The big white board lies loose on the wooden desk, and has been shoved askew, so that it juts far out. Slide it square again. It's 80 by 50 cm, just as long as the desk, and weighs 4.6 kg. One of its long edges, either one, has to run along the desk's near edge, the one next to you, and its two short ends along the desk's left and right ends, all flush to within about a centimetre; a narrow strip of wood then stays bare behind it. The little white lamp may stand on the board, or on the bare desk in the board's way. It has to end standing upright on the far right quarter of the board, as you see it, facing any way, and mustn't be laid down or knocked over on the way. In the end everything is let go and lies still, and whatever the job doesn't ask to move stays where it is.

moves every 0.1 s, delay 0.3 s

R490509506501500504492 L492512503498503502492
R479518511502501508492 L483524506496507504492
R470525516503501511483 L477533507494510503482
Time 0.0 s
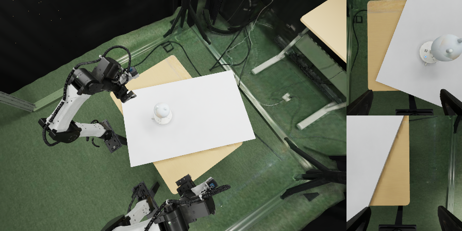C575 R520687222536590525556501417094 L444685334538589526555501416094

R465522519504501511487 L477532506495513500486
R464517519505502509493 L481528504496515497493
R464517519505503509487 L484525504497516493486
R464519520505502510487 L484525504498515491487
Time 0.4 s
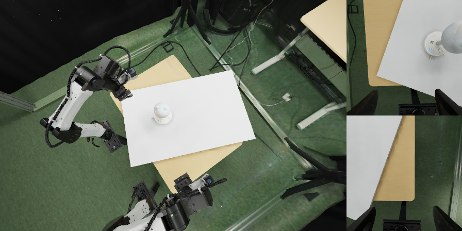C575 R515695224526594524556505417077 L437694337532593519553499416076

R465520520504502511493 L485525505498515490493
R466520521503502511487 L486525504500514488486
R465520521502502511487 L486525505501513486487
R465520520502502511494 L486527506501512485494
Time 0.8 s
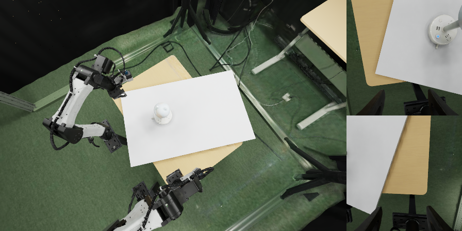C575 R504703230515596524556512418062 L428706339533594508547491412060

R465521519501501511487 L487526507503511484486
R465521519500501510488 L488528509504511483487
R465521520499501510493 L488529509504510482493
R465523520498501511487 L487529510506509481486
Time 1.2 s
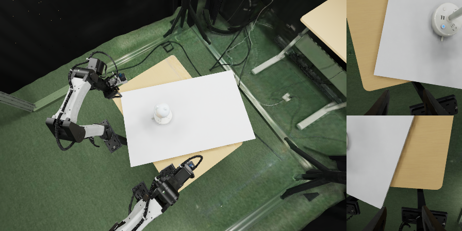C575 R494711236503598521555516418047 L419717341541591504540485410044

R465525519496501511487 L487528510509508481487
R465527519494501512493 L487527510510507480493
R465528519493501511487 L487527511513506480488
R465527519492502510487 L487527512515505480488
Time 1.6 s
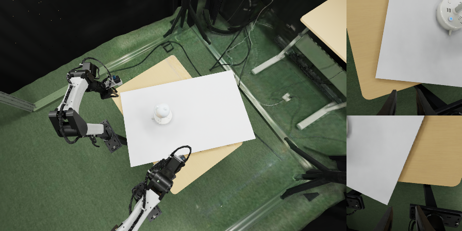C575 R483719241494598518556518419029 L412728344552585503534482408024

R465527517491502510493 L487526511516504481495
R466527516491503509492 L492528511516504482492
R467528515490503508493 L496531510517504483492
R466528514490503507500 L499533509516505484500
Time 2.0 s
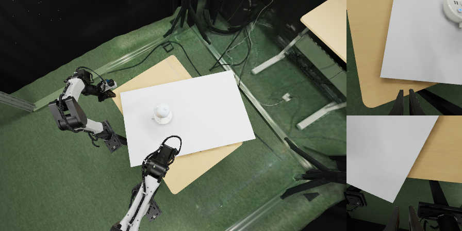C575 R473727247485598510557517420014 L404740347564576508530484406008

R475521510492503506500 L501521507514503487500
R479523510493503505496 L504515507512503490500
R482524509493503504500 L507510505510503491500
R481526510493502504500 L509512502506502491500
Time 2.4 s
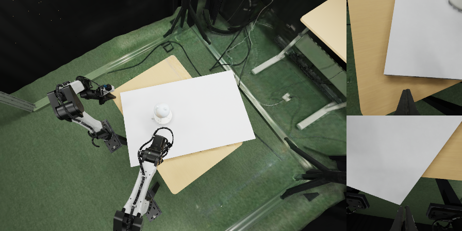C575 R464736254480598501557513419003 L401753349573567513525491404000

R482524508493502504500 L509511499503501491500
R486517505495502503500 L509506498502501492500
R488514503496502503500 L508500499502500492500
R489512502496502503500 L508497497501500492500
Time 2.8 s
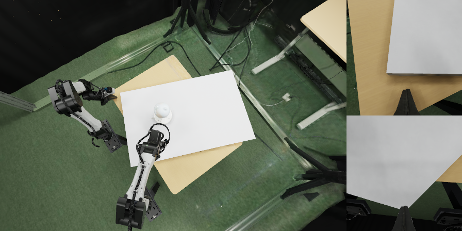C575 R460743258478597496556510418000 L400759351575564516521499402000

R490512501495502503500 L509495496499499492500
R490512499495501503500 L509495495498499492500
R490510499495501502500 L509495494498499492500
R490509499496501502500 L509495494497499492500
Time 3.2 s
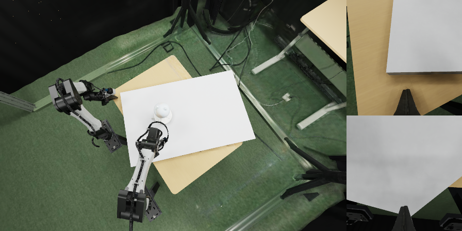C575 R458747261477597495555509417000 L400761352576563517520503402000

R490509499496501503500 L509495494497499492500
R492507498496501503500 L509495494497499492500
R493505497496501503500 L509496494497499492500
R493503496496500502500 L509495494497499492500
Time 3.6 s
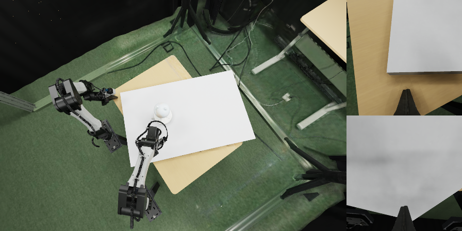C575 R457750262477597494555508417000 L400762352576563517520503402000

R493502495496500502500 L509495494497499492500
R493502495496500502500 L509496494497499492500
R493502495496501502500 L509496494497499492500
R493502495496501502500 L509495494497499492500
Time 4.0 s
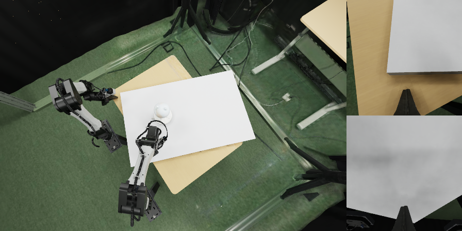C575 R457751263477597494555508417000 L400762352576563517520503402000

R494502494496500502500 L509495494497499492500
R494502494496500502500 L509495494497499492500
R494502494495500502500 L509496494497499492500
R494502494495500502500 L509496494497499492500
R494502494496500502500 L509496494497499492500
R494501494496500502500 L509496494497499492500
R494500494496500502500 L509496493497499492500
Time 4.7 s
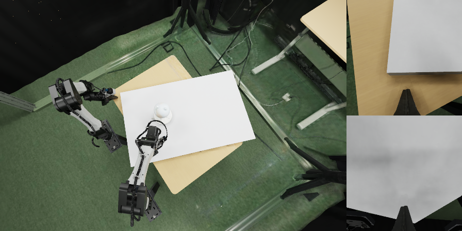C575 R456752263477597494555508417000 L400762352576563517520503402000

R494501494496500502500 L508496494497499494500
R494500494496500502500 L507496494497499494500
R494500494496500502500 L506496494497499495500
R494501494496500502500 L505496495498499495500
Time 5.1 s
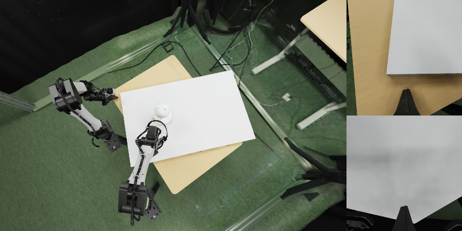C575 R456752263477597494555508417000 L401761352577561518520502402000

R494500494496500502500 L506496495498499495500
R494500494496500502500 L506496495497499495500
R494500494496500502500 L506496495498499495500
R494500494496500502500 L505496495498499495500
R494500494496500502500 L505496495498499495500
R494500494496500502500 L505496495498499495500
R496500495496500502500 L505496495498499495500
R497500495497501502500 L505496495498499495500
R498499496497501501500 L505496495498499495500
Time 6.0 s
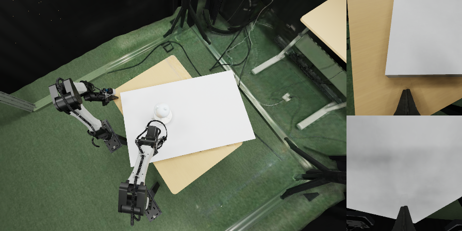C575 R456752263477597494555508417000 L401761351577561518521502402000

R499498496 L505496496498499495500
R499498496 L504496496498499496500
R499498496 L503496497498500497500
R499498496 L503497496497500497500
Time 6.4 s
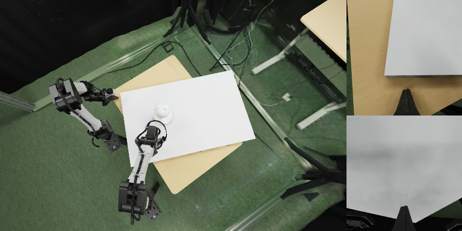C575 R455752262476597493555508417000 L402761351578560518521502402000

R499498496 L503497496497500497500
R499498497 L503497496497499497500
R499499499 L503497497497499497500
L503497496497499497500
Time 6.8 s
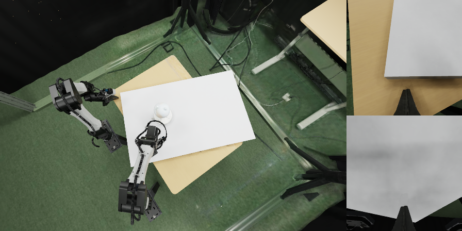C575 R455752262476597492554507416000 L402761351578560518521502402000

L503497496497499497500
L503497496497499497500
L503497496497499497500
R500505501 L505497497497500497500
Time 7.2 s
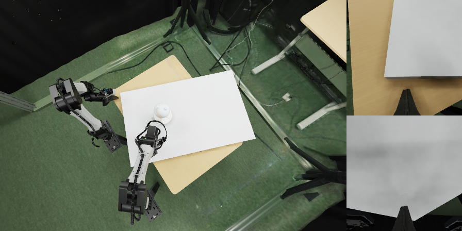C575 R455752261475596491554506416000 L402761351578559518521502402000

R500511501 L508498498497500498500
R501515500 L510498499497500498500
R501517499500499499500 L511498499497499498500
R501519495499499499500 L513497499497500497500
R500521490497499499500 L513495499498500497500
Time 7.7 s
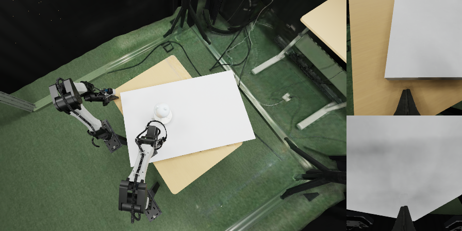C575 R455753261475596489554505416000 L402761351579559518521502402000

R496522483494498501500 L515492497497500494500
R492521478491498502500 L519489492495500491500
R491519477491498503500 L532484487492502486500
R489520473489498505500 L544478483489503481500
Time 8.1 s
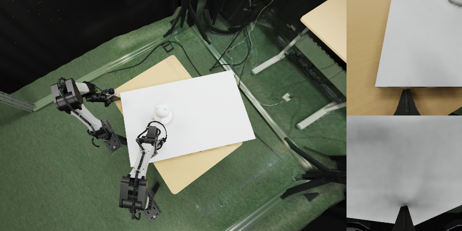C575 R454757260475596486554503416000 L406761349581557515521497402000

R491520474489498505500 L550478486490505481500
R493520475489498505500 L555478490492506482500
R495520476490498504500 L555478492493507483500
R497520476490498504500 L552479494495506484500
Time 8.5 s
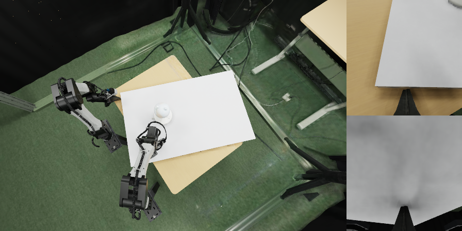C575 R454757259474595486554502416000 L407761350581557515521494402000

R498520477491498503500 L550480500497507486500
R500500500500500500500 L500500500500500500500
L500500500500500500500
R495501497 L502499496
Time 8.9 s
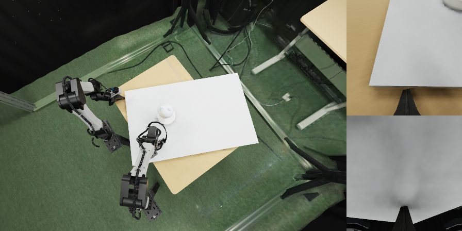C575 R454757259473595485554502416000 L413761350583555510517493402000

R496501497 L501499496
R497501497 L501499496
R499501497 L502499496
R500501497 L502499496
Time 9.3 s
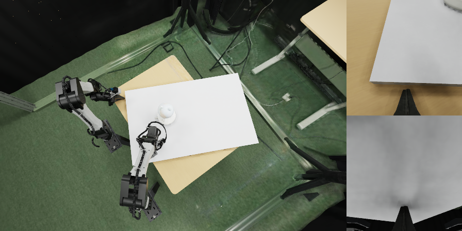C575 R453757259473595484554502416000 L412761350583555511518493402000

R500501497 L502499497
R500501498 L501499497
R503503498503500498500 L502499505502500503500
R506505499506499496500 L502499513506499506500
R506509495505499496500 L503498514506499505500
R506514492502499495500 L504495514506500504500
R504518487498498496500 L504494511505500501500
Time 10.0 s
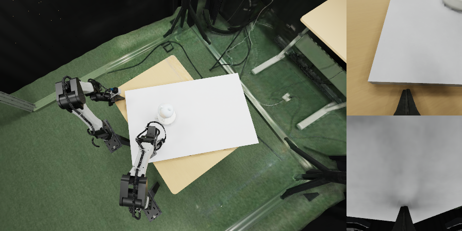C575 R453757259473595484554502416000 L413761350583555511518492402000

R502522481494498497500 L507491509505501499500
R500525476492498498500 L511488508506502496500
R498528471489497499500 L515485507506502494500
R497527471489497499500 L518482506506502492500
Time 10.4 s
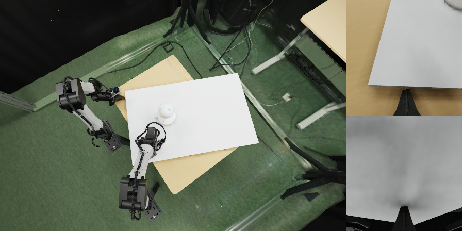C575 R453757259473595487554504416000 L413761350582556511519492402000

R496528469488497500500 L521480505505503490500
R496528470488497500500 L525478506505504488500
R497528470488497499500 L529475507506504486500
R498529472488497499500 L533475509506505487500
R499529473488497499500 L536475512507506487500
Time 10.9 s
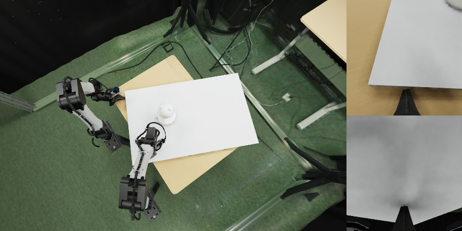C575 R453757259473595487554504416000 L413761350582556512519492402000

R500500500500500500500 L500500500500500500500
R500500500 L500500500500500500500
R500500499
L502499500
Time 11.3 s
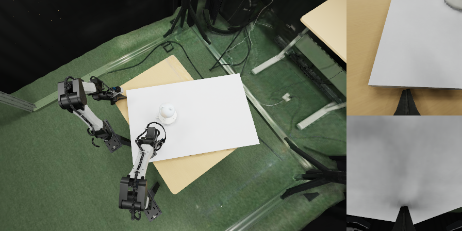C575 R453757259473596487554504416000 L416761352582555511518494402000

hold
R505486497501503500514 L501499506502500502500
R509472495502506501506 L500499512505499504500
R510470495503506501500 L499499513505499504500
R516461497506510501500 L500498513505499504500
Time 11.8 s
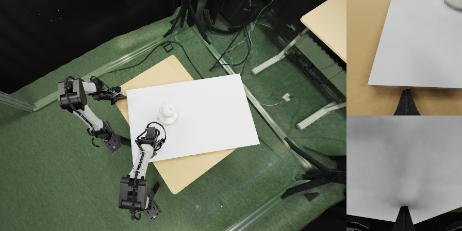C575 R453757259473596487554504416001 L416761352582555511517494402000

R521457497508513500505 L502497513505500503500
R522457495508514500505 L502496513505500502500
R527463494509518500506 L505494513505501500500
R531470493510520501500 L507492514505502499500
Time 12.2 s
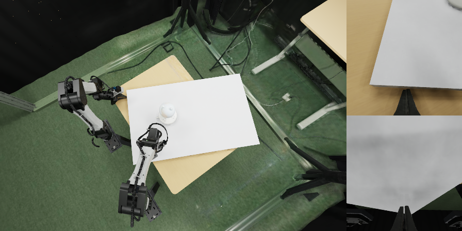C575 R456751258471595490549505413002 L416761352582556512519493402000

R536480493511523501505 L510490514505502497500
R537489491511524500500 L512488515505503495500
R535496491512523500505 L515487514504503494500
R537498496514523498500 L517485514504504492500
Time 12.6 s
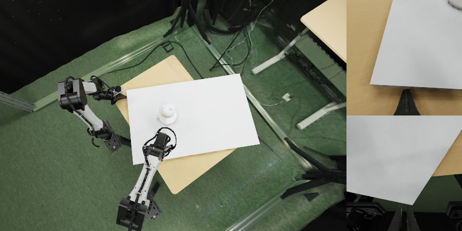C575 R465741256470595504531513406008 L416761352582556512519493402000

R541496501516523496506 L520484514504504491500
R543495503517523495500 L523483513504504490500
R546495504518523494506 L526483514504504491500
R548496503518523493500 L528484515504504491500
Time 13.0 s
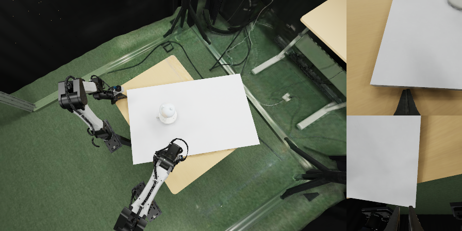C575 R476740251472594517505519402014 L416761353582556511518493402000

R550495503519522492506 L532484516505505491500
R552494503519521490500 L534484517505505491500
R540492506516515490500 L530485514505505491500
R541491506516514489505 L530486514504505491500
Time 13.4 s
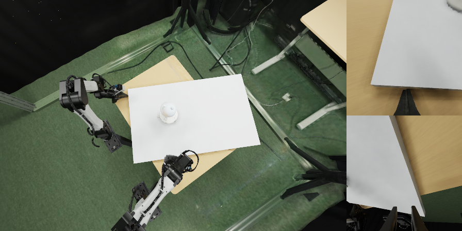C575 R489741249479592533480529406021 L418761355582556510517492402000

R545490504516514489505 L531486514504505491500
R542491503515513490500 L530486513504505492500
R547491501515514488505 L532486513505506492500
R548492502515513488505 L532486513505506492500
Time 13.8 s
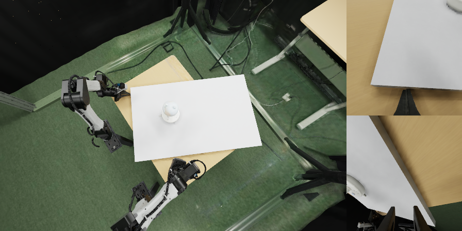C575 R500741248490589545464539415027 L422760357583555510516493402000

R546494501514512488500 L532487513505506492500
R551494500514513488506 L532487513505507492500
R552496499514512488506 L532487513505507492500
R555496498514512487500 L533487512505507493500
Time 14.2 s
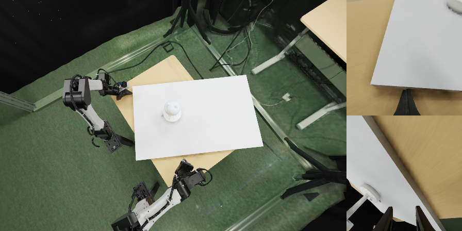C575 R511740246502584554454549426032 L426760359583555509515493401000

R557495498514511486507 L533487512505507493500
R557493498514510485507 L533488512505507493500
R558492498514510484500 L533488511505507493500
R548489499512507485500 L531488509505506493500
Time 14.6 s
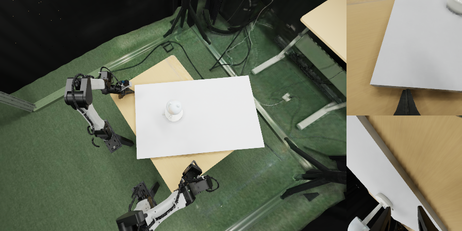C575 R524741244515578561447558438039 L429760361583555508514493401000

R550486499512507484507 L531488509505507493500
R553484498513506483507 L532488510505507493500
R560484496513507482500 L534488511505507493500
R553481498511505482500 L532488509505507493500
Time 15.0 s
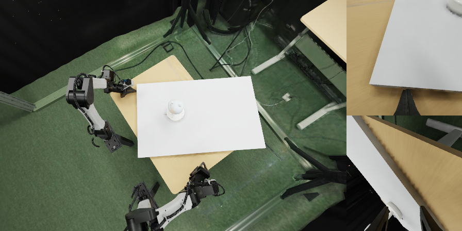C575 R537743242525572565445566449045 L432759363584554507513493401000

R556476499511505480506 L533487509506507493500
R559474498511504479506 L533487509506508493500
R565476495512505479500 L535487510506508493500
R554477495510504481500 L534487509506508493500
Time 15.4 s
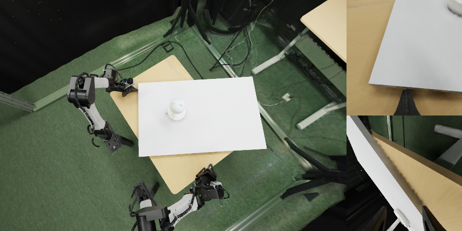C575 R547746240533565568444572459051 L435760364584555506512492401000

R552476495510503480507 L534487509506508493500
R554475495510502479507 L535487509506508493500
R561476493510503478500 L536487509506508493500
R550476493508503481500 L534487508506508493500
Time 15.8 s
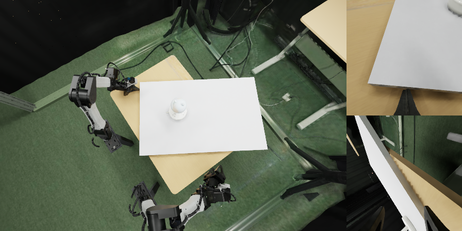C575 R560746239542557571447578467057 L437760366584555505511492401000

R549475493508502480506 L535486508506508493500
R551474493509501480506 L536486508506508493500
R559476491509501479500 L538486509506508493500
R547478490507501481500 L536487508506508493500
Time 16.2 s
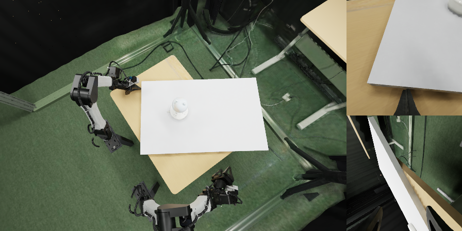C575 R573746237548549573452584475063 L440760367584555504510492401000

R545480492507500480507 L536487507507508493500
R546481494508499479507 L537486507506508493500
R554484494509499477500 L539486508506509493500
R542484493507499480500 L537486507507509493500
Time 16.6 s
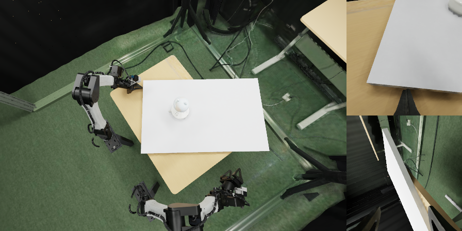C575 R586746235553540575459589481068 L443760369583555503510492401000

R533492498507498479500 L538486506507509493500
R527497505507495478500 L537486505506508493500
R526503508507494476500 L538486506506508493500
R521504507507495478500 L538487506506508493500
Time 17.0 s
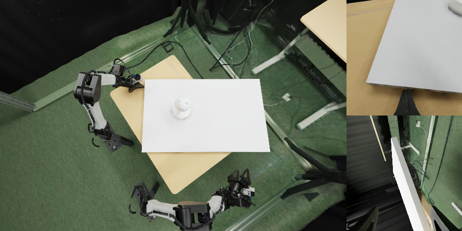C575 R598749235556530577466593487073 L446760371583555503508492401000

R516498506506495479506 L539487505506509493500
R513489505505496479506 L538487505506509492500
R511483505504496479500 L538486504506509492500
R509484505504497481500 L537486503506509492500
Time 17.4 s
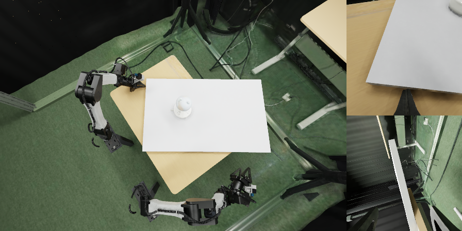C575 R604758237555521581474596492074 L448760372583555502508492401000

R507487505503497483500 L535486502506508493500
R505490505503497485500 L535486502506508493500
R504490505502497486500 L535486501506508493500
R503487504501498486500 L537486502507509493500
